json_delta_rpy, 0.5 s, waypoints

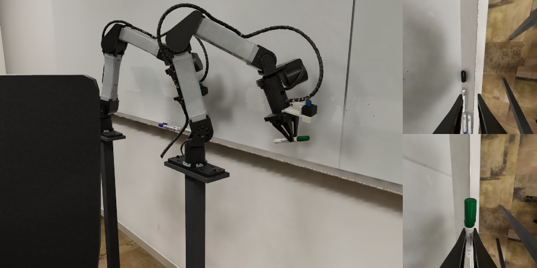R 229 -488 95, 27 -28 -92, -96 2 -29, 13. L 234 -28 118, 36 -23 -90, -93 -5 -36, 26. Camera -624 -1083 330, 63 75 -22, 77 -64 0

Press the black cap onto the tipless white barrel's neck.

{"right": {"position": {"x": 23.7, "y": -52.5, "z": 4.9}, "rotation": {"roll": 8.3, "pitch": -5.4, "yaw": 4.6}, "grip": 0.00}, "left": {"position": {"x": 23.5, "y": 24.3, "z": -17.5}, "rotation": {"roll": 3.4, "pitch": -9.1, "yaw": 1.7}}}
